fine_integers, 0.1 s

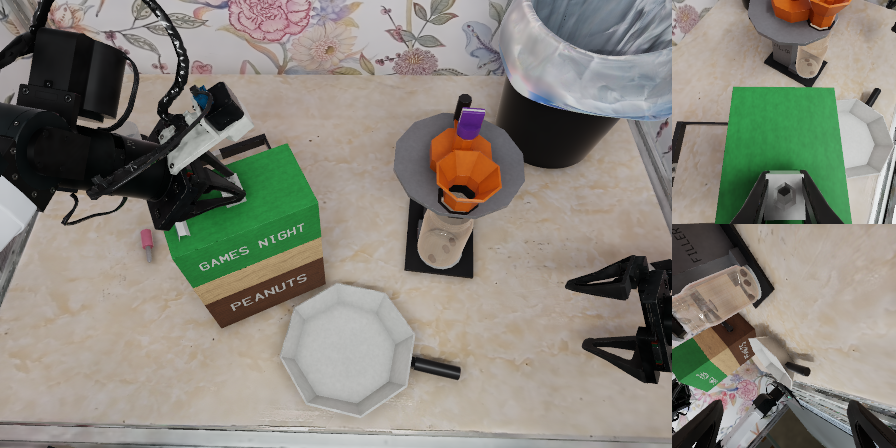R 217 -302 121, 28 73 -62, -61 -37 -70, 92. L 314 140 263, 31 -63 -71, -90 -44 0, 24. Camera 3 -1 710, 51 3 -86, 3 -100 -2
21719,-30208,12138,-20584,8884,527,9229,31377,13967,26309,21912,-13727,8977,2405

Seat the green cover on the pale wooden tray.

21719,-30199,12135,-20570,8881,546,9310,31593,13866,26192,21897,-13808,8832,1280
